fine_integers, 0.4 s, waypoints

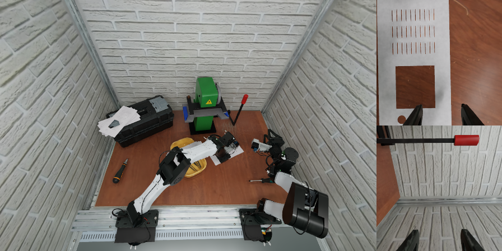R 365 -383 227, 100 2 0, 0 0 100, 45. L 317 -166 50, 18 -38 -91, -91 -42 0, 43. Camera -105 83 900, 62 -3 -79, -2 -100 3
36460,-38312,22661,11958,12254,12241,4525,31679,-16643,5042,24095,-15401,5409,4259

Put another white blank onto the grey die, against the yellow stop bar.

36452,-38301,22634,11962,12258,12241,4627,32136,-17627,3501,24222,-15267,5441,4342
